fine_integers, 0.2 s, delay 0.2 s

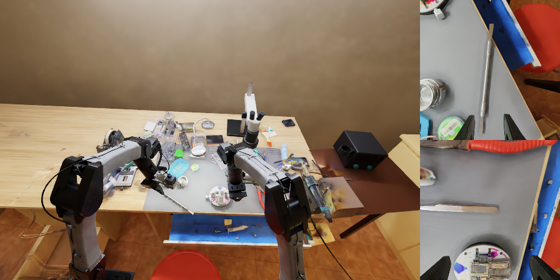R 356 -140 70, -1 -15 -99, -98 -18 4, 85. L 323 163 78, -19 -43 -88, -93 38 1, 32. Camera -73 -43 798, 70 4 -71, 9 -100 3
35584,-14037,7030,23159,-19340,1267,8506,32321,16344,7816,15103,-22431,3692,3246

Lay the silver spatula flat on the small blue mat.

35584,-14037,7030,23159,-19340,1267,8574,32774,15063,6531,14013,-22740,3715,3154
